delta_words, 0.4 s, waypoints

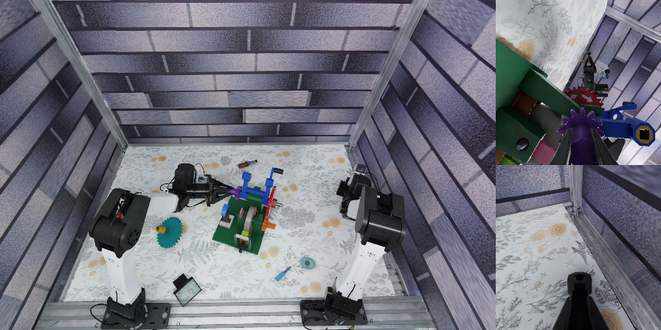R 442 844 588, 33 46 82, 93 0 -37, 17. L -68 778 504, 95 26 18, 15 -87 47, 20. Camera 903, 0 78 63, 100 0 0

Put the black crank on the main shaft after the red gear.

R up 15 away 1 tipaway 1 close 17 L right 0 close 20
